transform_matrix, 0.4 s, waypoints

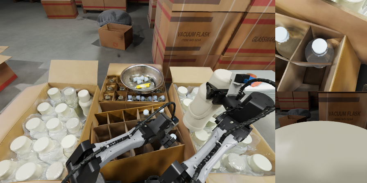R 318 -378 780, 100 1 0, 1 -100 0, 87. L 229 -188 488, 32 -58 -75, -87 -50 2, 92. Camera -80 -5 1142, 70 -3 -71, -2 -100 2
right matrix: 0.003 0.010 1.000 0.318 -0.005 -1.000 0.010 -0.378 1.000 -0.005 -0.003 0.780; gripper: 0.087
left matrix: 0.385 -0.867 0.315 0.229 -0.644 -0.497 -0.582 -0.188 0.661 0.021 -0.750 0.488; gripper: 0.092

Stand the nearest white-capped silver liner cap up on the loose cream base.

right matrix: -0.001 -0.257 0.966 0.252 0.008 -0.966 -0.257 -0.456 1.000 0.007 0.003 0.784; gripper: 0.047
left matrix: 0.408 -0.839 0.359 0.257 -0.633 -0.544 -0.551 -0.228 0.658 -0.002 -0.753 0.396; gripper: 0.093
